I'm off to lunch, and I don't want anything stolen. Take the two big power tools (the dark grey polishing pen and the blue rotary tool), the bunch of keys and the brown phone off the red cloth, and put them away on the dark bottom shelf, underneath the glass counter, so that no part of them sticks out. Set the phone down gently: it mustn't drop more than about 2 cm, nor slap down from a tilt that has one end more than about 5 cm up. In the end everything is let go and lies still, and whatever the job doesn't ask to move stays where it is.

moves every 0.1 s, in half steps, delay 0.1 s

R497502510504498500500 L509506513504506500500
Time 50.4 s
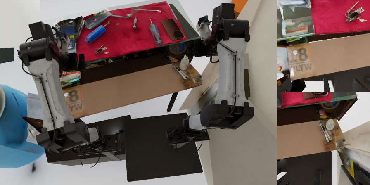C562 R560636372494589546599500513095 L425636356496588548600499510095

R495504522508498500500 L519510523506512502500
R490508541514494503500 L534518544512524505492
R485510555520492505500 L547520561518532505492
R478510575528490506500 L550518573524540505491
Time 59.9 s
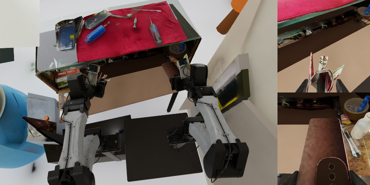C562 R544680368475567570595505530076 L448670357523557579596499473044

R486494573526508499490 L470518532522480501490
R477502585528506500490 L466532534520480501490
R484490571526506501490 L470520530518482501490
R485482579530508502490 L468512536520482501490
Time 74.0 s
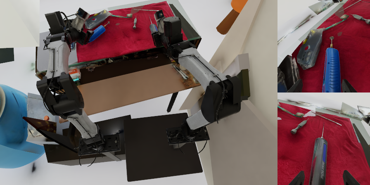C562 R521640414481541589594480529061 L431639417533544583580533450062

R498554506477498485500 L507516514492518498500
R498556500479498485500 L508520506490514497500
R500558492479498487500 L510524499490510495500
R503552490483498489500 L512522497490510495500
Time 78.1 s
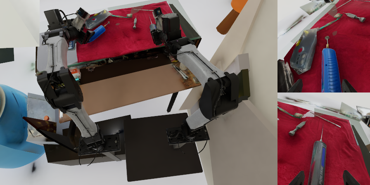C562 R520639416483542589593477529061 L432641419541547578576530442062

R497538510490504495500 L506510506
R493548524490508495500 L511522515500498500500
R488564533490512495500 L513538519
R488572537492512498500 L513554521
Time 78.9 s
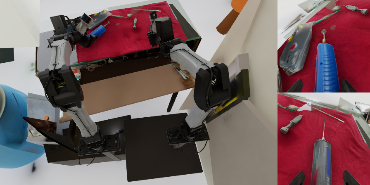C562 R518649422488544589594476525061 L433650421542548577575529441062

R502574502494504498500 L501538510502494500500
R502568500494502498500 L502534508
R502552498494502500500 L502526506
R502542496494502500500 L504526504
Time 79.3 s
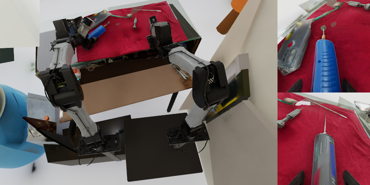C562 R518655423489544589594476523061 L433653422541546579576531442062

R502538494492502500460 L504526500496496500460
R502540494492502498460 L504528500494496500460
R504542492490502497460 L504526500494496500460
R502542492490500497471 L504524500494496500464
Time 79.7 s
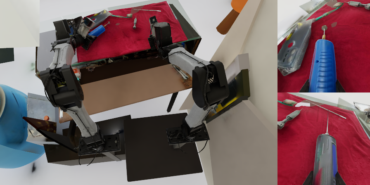C562 R518655423489542590594476523031 L433654422541545579576531443036

R502542492490500497471 L504524500496496500464
R502542492490500497471 L504524500496496500464
R502520494490500497490 L504502500494496500490
R502500494490500497490 L504482500494496500490
R505460486490500497490 L506442492494496500490
R507420478492500498490 L511402485
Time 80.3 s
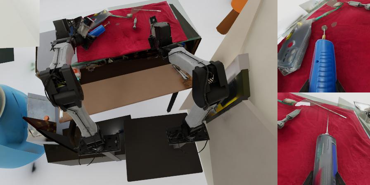C562 R518655423489544589594476523031 L433653422541547578576530442037

R514396459498486500490 L530384458504498502490
R522382437506474502490 L548382431506500502490
R522404427510466503490 L560416405506504500490
R520430435512462503490 L558436399510506499490
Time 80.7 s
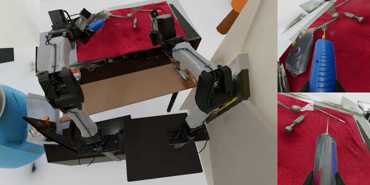C562 R520640417483545588592476530031 L438638416541548578575530441037

R509468440510460501490 L552464401510506497490
R496502458502466498490 L536480434508506496490
R492508459504466500490 L537484440512508497490
R492496457508464502490 L540486436516512495490
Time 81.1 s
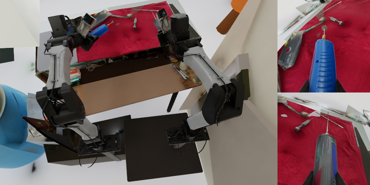C562 R523639411471543585588476542031 L442638403543548577574529440037

R499490450512462505490 L547490419518514495490
R496476460516470505490 L539472440522514495490
R490474461518466507490 L537470444526514495490
R488482459518464507490 L535482442526516495490
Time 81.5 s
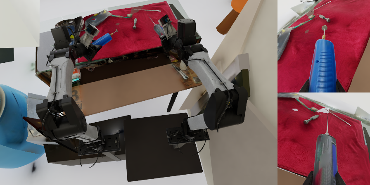C562 R525641406461543582583477551031 L447641393548546575573527437037

R493490454518460507490 L538502424522518495490
R494486462516468505490 L531490444522516497490
R488484459518464505490 L527492447524518495490
R485488455518462507490 L521500445524518495490
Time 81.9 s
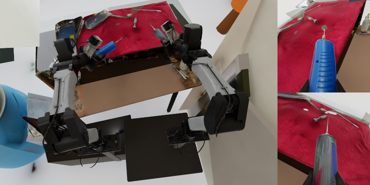C562 R525643402450540577576478561031 L452645383554542573569526433037

R489498447518458507490 L522520429522520493490
R488494457514466507490 L521506445520516495490
R484494457516464507490 L517508453522518495490
R483496453516462507490 L513518455522520495490
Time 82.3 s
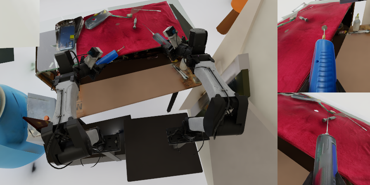C562 R526646397439536571568478570031 L454651374560538570566525430037

R487508447516458509490 L509542444520522493490
R487502455514466507490 L513528457518520495490
R483502453514464507490 L512528467518520495490
R481506451514462509490 L508534472518520495490
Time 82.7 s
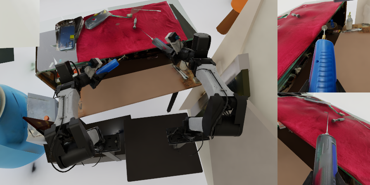C562 R525649393430532563559478577031 L453660368566534567563524426037

R483518447514458509490 L500558472514520493490
R487516455510466509490 L501548476510516495490
R482522457508464508490 L501548488510514495490
R480532457506462508490 L498548498512514495490
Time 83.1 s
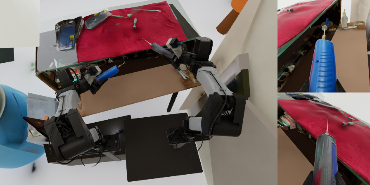C562 R524652388421527555549476584031 L452669365570531564560522423037

R481548453504458508490 L492566504510514493490
R486538459502466508490 L496550500508510494490
R482544459502464508490 L494542508510508495490
R478550457499462510490 L491540518512508495490
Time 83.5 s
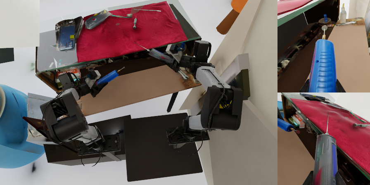C562 R523658385413525543536473589031 L450681366573530561558519421037

R475566454497458512490 L485556525506506492490
R470580458491458510490 L484550527506506494490
R464582462491460510490 L486526531512506497490
R462578468491460510490 L484512535516506497490
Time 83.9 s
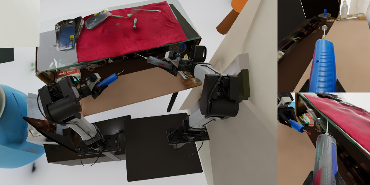C562 R520669383408526530524476594031 L447692369575530559558513420037

R469540474497470510490 L493500524514506495490
R471532486499474510490 L497496514512506495490
R468536494497476512490 L500492508512506495490
R464550500491474512490 L499492510510506493490
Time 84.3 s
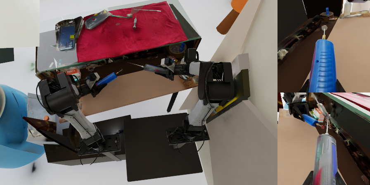C562 R516681382406528519512477597031 L445696374575529560558515420037

R472536492489480511490 L502492506508506492490
R476526493489482509490 L506486500508506492490
R478516495491484510490 L508480496510506493490
R478522499489484509490 L508478494510506493490
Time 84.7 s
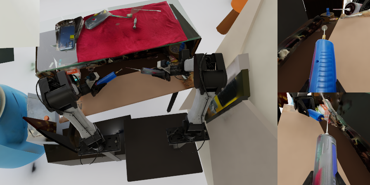C562 R513690385405529511504478597031 L444697375575527560557516420037

R481524489485488509490 L508480494508506492490
R485518485483490511490 L508482492506506492490
R487512485485490509490 L508482492506504492490
R487508489487490509490 L508482492504504492490
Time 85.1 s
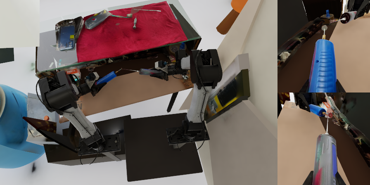C562 R510695387405530506499478598031 L444696376576526560557518420037

R489504485485492509490 L508484492504504494490
R491500479485494511490 L509486490502504492490
R493496478485496511490 L509486490502504492490
R495494480485496511490 L507492490500502494490
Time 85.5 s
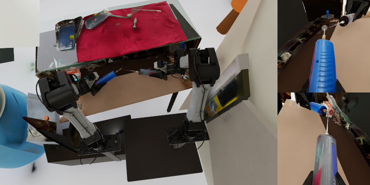C562 R509696388405530504497478597031 L444696376576525560557519420037

R495494478485496511490 L507498490498502496490
R495494478483496511490 L505504490494500496490
R495494478485496511490 L505506490494498496490
R495494480485496511490 L505506490494498498490
R495494480485496511490 L505504490
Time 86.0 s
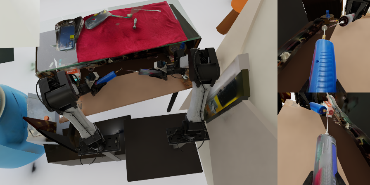C562 R509696388405530504497478597031 L444696376576526560557518420037

R495494480485496511490 L505504490
R495494480485496511490 L505504490
R495494480485496511490 L507504488496500496490
R495494480485496511490 L507504488496500496490
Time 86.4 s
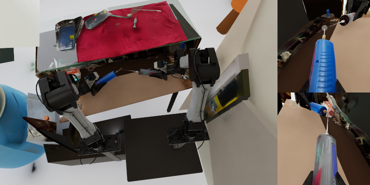C562 R509696388405530504497478597031 L444696376576526560557519420037

R495492480487496509490 L507502488496500496490
R495490486489496509490 L507502488496500496490
R497490490494498508490 L507502488496500496490
R496492494496498506490 L507504488496500496490
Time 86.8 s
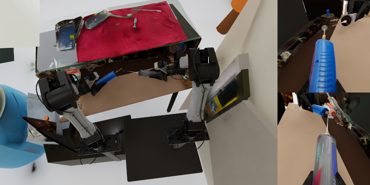C562 R509697386404528502497482598031 L444696376576526560557519420037

R498492494 L507504488496500496490
R498494494 L507502490
R498494496 L504502492
R498494496 L504502492
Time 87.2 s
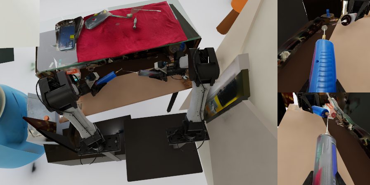C562 R509696386404528502497483598031 L444696376576526560557518420037

R498494496 L504502492
R498494496 L504502492
R498494498 L504500492
R498494498 L504500492
R498494498 L504500494
R498496498 L504500494
R498496498 L504500494
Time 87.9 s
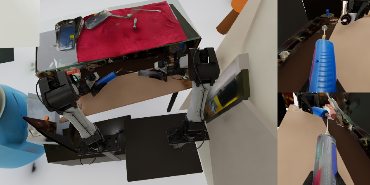C562 R509696386404527501497483599031 L444696375576526560557518420037

R498496498 L504500494
R498496498 L504500494
R498496498 L504500494
R498496498 L502500494
L502498496
L502496498
L502496498
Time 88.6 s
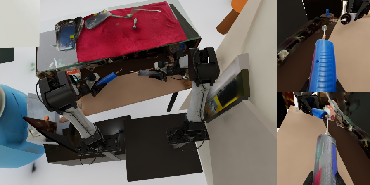C562 R509696386404526501496483599031 L444697375576526560557517420037

L502496498
L502496498
L502496498
L502496498
L500496498
L500496500
L500496500
L500496500
R495502514508500500490 L495500516506504504490
R490506527514498503490 L490506529510506509490
R479510555528494506490 L483516555519508517490
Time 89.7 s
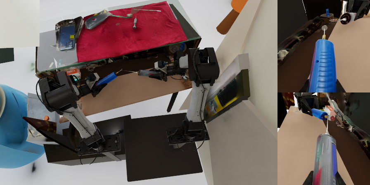C562 R508696386403526501496482598031 L444697375576526560557516420037

R474514577538492508490 L478522573525512523490
R480510561532494508490 L485518557521510521490
R480504561536492508490 L484514561521510523490
R480502567540492508490 L486514561521508523490
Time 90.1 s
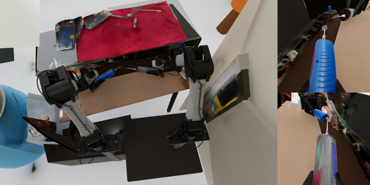C562 R505698395403523500494471595031 L440700384576527560553528420037

R475504579544492507490 L482518575519508525490
R475508579544492505490 L482516577517504525490
R476510575540496500490 L484516577512500527490
R476512577536500498490 L486518575508496527490
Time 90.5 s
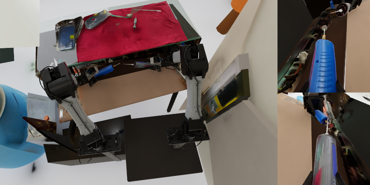C562 R501699406402520500491454589031 L437701395575528560547540422037

R476522575531506492490 L488528569505490526490
R476534577525512487490 L488536565501484526490
R480546571515520481490 L487544559497478524490
R486556567507524476490 L483546559493476522490
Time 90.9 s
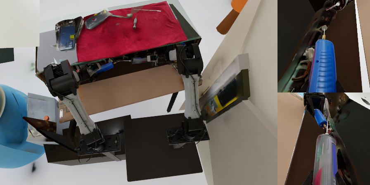C562 R497701416402520502490443582031 L436705403570535563545546424037

R493556560501528474490 L477546559489476519490
R497554558497528474490 L473544557487474517490
R501550552495530474490 L475546547485474511490
R503548550494528474490 L478542541486472507490
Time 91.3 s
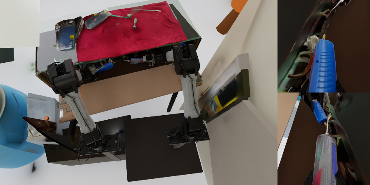C562 R494708421405530509491446584031 L434712409560544566550544425037

R505546546492528473490 L478526537490472505490
R507544545490528473490 L478512537494470506490
R508540539489526477490 L482500535498474504490
R510538533491522479490 L482502529500476504490
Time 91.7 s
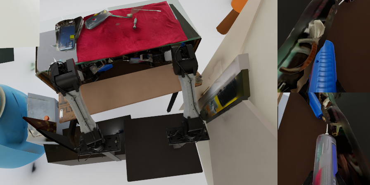C562 R493713425409539515494452587031 L432717412553549569558538428037

R510536527495518484490 L487510521500482504490
R511532523499514488490 L491516516502488504490
R509526521503510490518 L493516514502492506515
R507520520504508492518 L497516510502494506515
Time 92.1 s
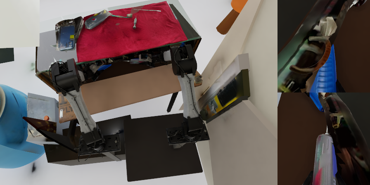C562 R494716426412544517496457590031 L430717414548549572563538432037

R507514520506508492517 L498514508500496506514
R507514518504508492500 L500516506498496506500
R509518517504508492500 L500520504496496506500
R509518517504508492500 L500520502496496506500
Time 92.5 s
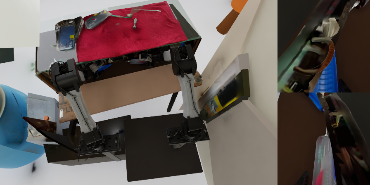C562 R494716427412544518496456590047 L430717414547548573563539433050

R509518517504508492500 L500520504496496506500
R509502513504508492500 L500504500496496506500
R510486509504508492500 L500490498496496506500
R512470501506506496500 L503476490496498502500
R512452495510504501500 L505460486498500498500
